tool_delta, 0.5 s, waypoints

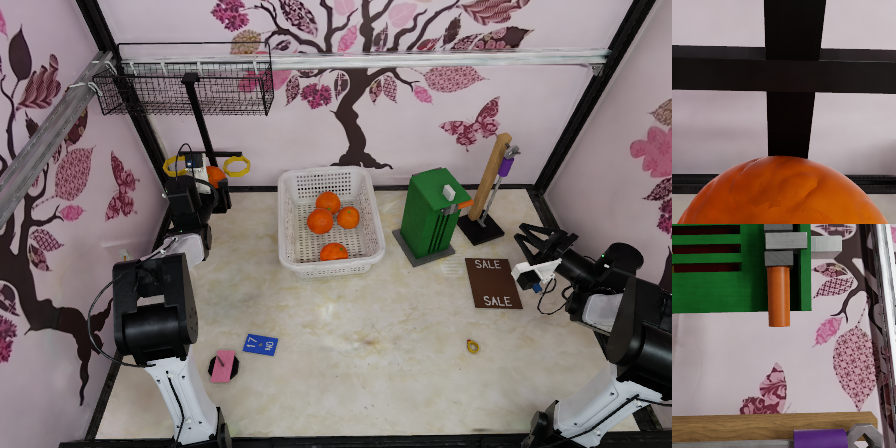R 408 665 541, -65 -1 76, -1 -100 -1, 34. L -310 657 700, -2 23 97, 100 0 2, 66. Camera 873, 0 76 65, 100 1 0

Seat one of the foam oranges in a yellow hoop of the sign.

R500500500500500500500 L505501500499503501495
